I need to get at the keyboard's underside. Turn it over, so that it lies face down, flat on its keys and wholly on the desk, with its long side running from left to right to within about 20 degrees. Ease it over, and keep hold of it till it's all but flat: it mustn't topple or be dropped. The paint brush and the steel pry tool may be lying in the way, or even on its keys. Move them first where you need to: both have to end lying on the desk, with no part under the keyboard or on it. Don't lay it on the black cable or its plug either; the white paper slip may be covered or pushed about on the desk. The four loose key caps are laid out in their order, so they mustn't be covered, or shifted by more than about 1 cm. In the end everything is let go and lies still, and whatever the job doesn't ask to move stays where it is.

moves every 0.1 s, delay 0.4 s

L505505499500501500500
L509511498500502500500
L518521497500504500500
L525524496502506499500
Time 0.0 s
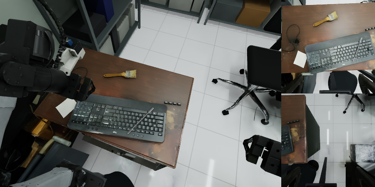C561 R579602264517588544593501462093 L452601316519588544592499462093

L524520498504505499500
L525519501505504499493
L526520503505504498493
L528523502504504498500
L528524502504504498487
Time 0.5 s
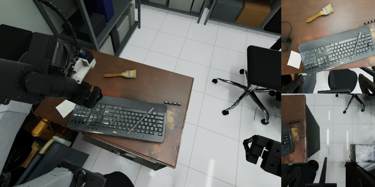C561 R579602264517588544593501462093 L458610313520590538590498456093

L529524502505505498488
L527522502505504497493
L528522503505504497488
L529522503505504497488
L528521503505504497493
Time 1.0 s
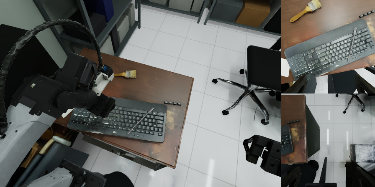C561 R579602264517588544593501462093 L468623310523591535585498447078

L528524503504504497486
L529527504504504497486
L529529504503504498493
L530530504503504498486
L530529504503504497486
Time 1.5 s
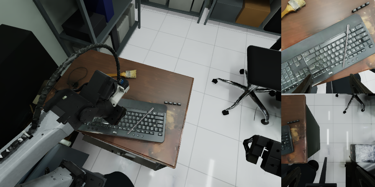C561 R579602264517588544593501462093 L479635307527590533580498440060

L529528504503504497492
L525525504503503497494
L522521505503503497494
L518517505503502497500
L515514505503501497500
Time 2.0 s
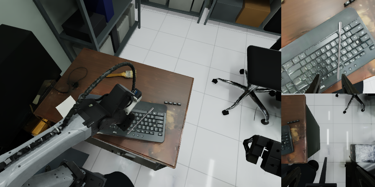C561 R579602264517588544593501462093 L489650305529591530574498433037

L513511504503501497500
L511509503502501498500
L509508502
L508508502
L506509501
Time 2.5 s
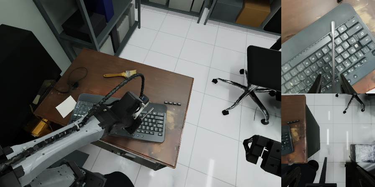C561 R579602264517588544593501462093 L495659305531590530571498430032

L505509501
L505508501
L504505501
L503503501
L502502501
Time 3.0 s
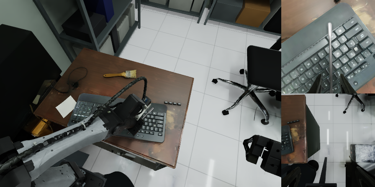C561 R579602264517588544593501462093 L497662305533590530570498429032

L502502500
L502502500
L501502500
L501502500
hold
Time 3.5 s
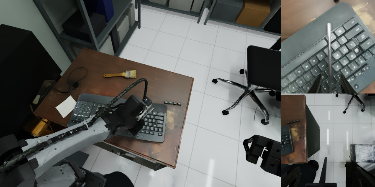C561 R579602264517588544593501462093 L498663306533589530570498429032

hold
hold
hold
hold
L500503500500501500500
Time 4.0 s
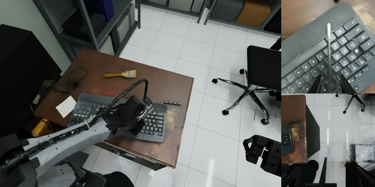C561 R579602264517588544593501462093 L498664306533589531571498429032

L501506501
L501506501
L501506501
L502506502
L502506502501502499500
L501507502
L501507501
L501506502
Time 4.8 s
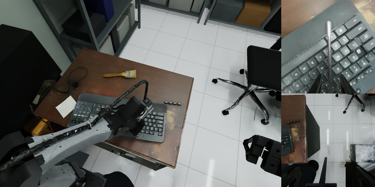C561 R579602264517588544593501462093 L498666306532590530571498430032

L502507502
L500509501
L500500500500500500500
L500500500
L499499499
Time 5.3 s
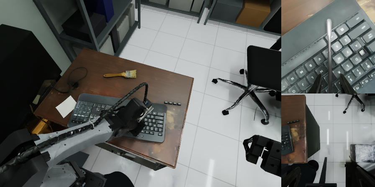C561 R579602264517588544593501462093 L499669306533589531571498429032

L499498499
L499498499
L499497498
L498496498
L498495498
L498495498
L498495498500500500468
L498495498500500500468
L498496496499501500487
L497498495498501501494
L497498495498501501494
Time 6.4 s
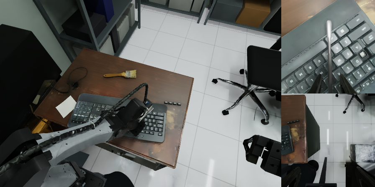C561 R579602264517588544593501462093 L499669307534588533571499430022

L498499496498501501494
L500498498
L502498500
L502498501
L502498501
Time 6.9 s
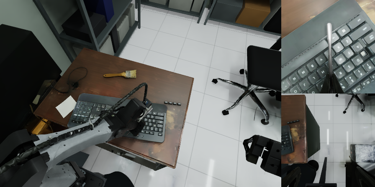C561 R579602264517588544593501462093 L498668306533589533571499430006

L502498502
L502498502
L502498502
L502498502
L502498503
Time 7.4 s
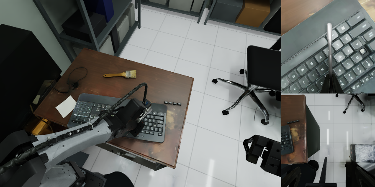C561 R579602264517588544593501462093 L498668305533589531571499430006

L502498503
L502498503
L502499502
L502499502
L501499502
L501499502
L501500502
L501500502
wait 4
L499496500
L499492500
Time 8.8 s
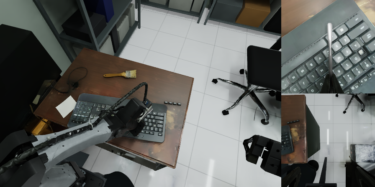C561 R579602264517588544593501462093 L498668306534589531571498429006

L500481506500502500494
L500472511500504500494
L501471522500508501494
L500476530499511501494
L499488524497512502494
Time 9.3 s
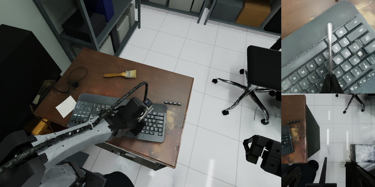C561 R579602264517588544593501462093 L499666306534588532571498429006

L499500523496515504494
L500505523495517504494
L502503525496516503494
L503503529497517501494
L504503528497518501494
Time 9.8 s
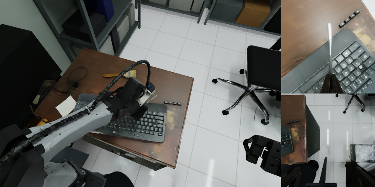C561 R579602264517588544593501462093 L502655320538586533565500424006

L504505528497517501494
L504508528497518501494
L504510527496518501494
L503511525496517500494
L503515525495517500494
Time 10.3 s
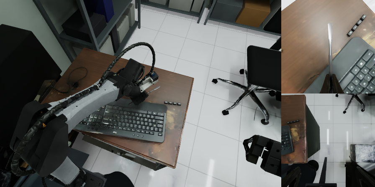C561 R579602264517588544593501462093 L505655335541587526552501414006

L502519523495517501494
L503520521495516501494
L501524512494513500494
L499525504494511500494
L498523500494509500494
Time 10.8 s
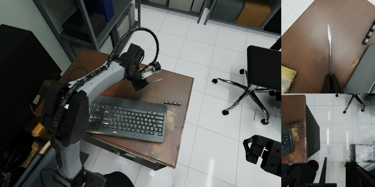C561 R579602264517588544593501462093 L508657352544588519535503407006

L499520500495507499494
L499514498495505499494
L499513495495503499494
L499512494495502499494
L498513494495502498494
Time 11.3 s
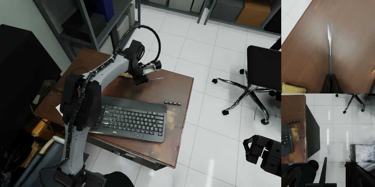C561 R579602264517588544593501462093 L509665360545588513523503403006

L499515494495501498494
L499515494495501498494
L498516494495501499494
L497518492495501499494
L497517492495501499531
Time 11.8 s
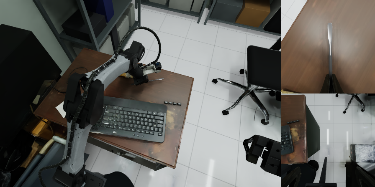C561 R579602264517588544593501462093 L510668361545588512520503402006

L497516491494501499531
L497514491494500499522
L496514491494500499500
L496514491494500499500
L496514490494500500500
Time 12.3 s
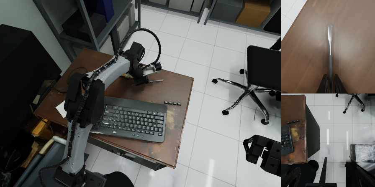C561 R579602264517588544593501462093 L510669362546588512519504402025

L496512491494500500500
L498508493496500500500
L498504495497500500500
L499502496
hold
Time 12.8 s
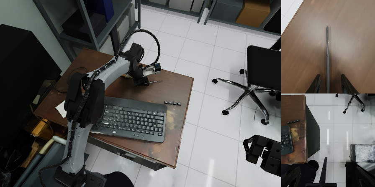C561 R579602264517588544593501462093 L510671361546588511519502402036

hold
hold
hold
hold
R497503503499499501500 L500494500
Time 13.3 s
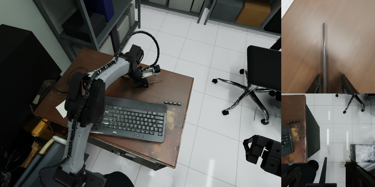C561 R579602264517588544593501462093 L509673359546588508519499402036

R494507506499499502500 L500489500
R488515513497498505500 L499477500
R482522519495496508500 L499464502
R478527525494495510500 L489456501501496498500
R476529527495495511500 L480452499501493496500
R480521521497497509500 L479457498501492496500
R481518519498498509493 L473462495501490495500
R481518520498498509493 L470469492500488494500
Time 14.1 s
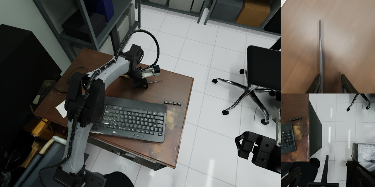C561 R575607268511590541594504466093 L508671358545589505519495402036

R479520521497497510500 L468474489499488494500
R477524522496496510488 L465474493500486493494
R477524522496496510488 L465473496502485492494
R477522520496496510493 L467474495502486492500
R478522520496496510487 L467475496502486492495
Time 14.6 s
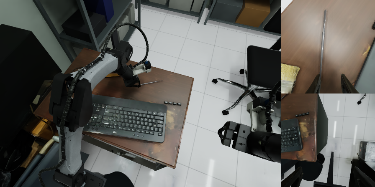C561 R568616276500593536595512470087 L496664354546589505531489406036

R477522520496496511487 L466477496502486492495
R477522519496496510493 L466479495501486493500
R476522519496496511488 L465480494501486493494
R476523519496496511488 L465480494501486493494
R477522518496496510493 L467482493501487494500
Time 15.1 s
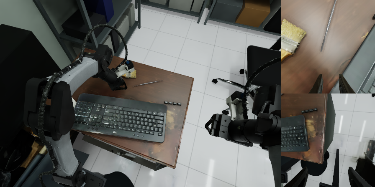C561 R561625284488595530595520474066 L479662350550586508548480414028

R476522519496496510486 L465483493501487494495
R475522520496496511487 L465484492501487494495
R477520519497496510493 L466485492501487494500
R477519521497496510486 L465485491500487495494
R477517522498496510486 L465486490500487495494
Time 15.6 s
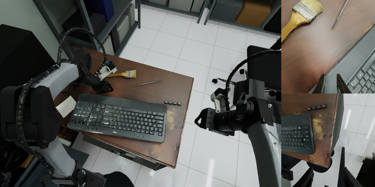C561 R555635292476594523593529478048 L463661345553584513563472427020

R477517522498495510493 L465487489499488495500
R476519520497495511486 L464489488498487495500
R477520519497496511486 L464490488498487495500
R477518518497496510492 L466491486498488495500
R477519517497496510495 L465493486498488495494
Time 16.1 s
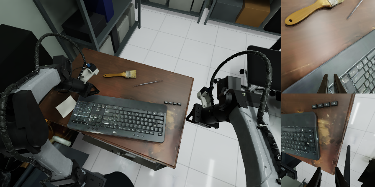C561 R548646299466593516591537481025 L446660342555581520574465442012

R478520517497496510495 L465495486499489495494
R479520516497496509500 L467497487499490495500
R484513510498497507500 L481497491499494496500
R486510508499497507496 L486501492499496497496
R487507506499497506500 L489504494498497497500
